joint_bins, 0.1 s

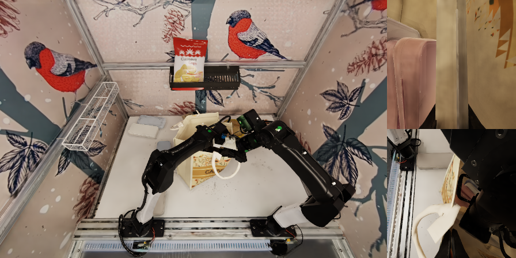R joints 34 84 98 -77 -30 -47, 219 -59 300, 4 64 -77, 100 -3 2, 4. L joints -47 121 113 -67 10 -12, 297 -55 129, 3 -27 -96, -59 -78 20, 27. Camera -124 58 887, 64 1 -77, 0 -100 -1

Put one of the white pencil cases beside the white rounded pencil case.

128 128 128 128 128 128 0 128 125 125 127 128 128 58
